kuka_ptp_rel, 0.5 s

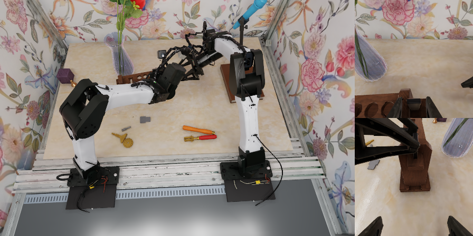R joints 10 135 112 -64 -60 -85, 432 -69 116, -13 85 -51, 99 15 -1, 77. L joints -51 111 74 -3 -54 -28, 409 26 162, 91 17 -36, 15 -98 -10, 31. Camera -191 -34 829, 47 -1 -88, -4 -100 -1

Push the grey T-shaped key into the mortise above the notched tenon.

R: GRIP(77.6)
L: PTP_REL {A1 -2.26, A2 -6.96, A3 -3.09, A4 -4.77, A5 1.31, A6 0.83}
L: GRIP(31.7)
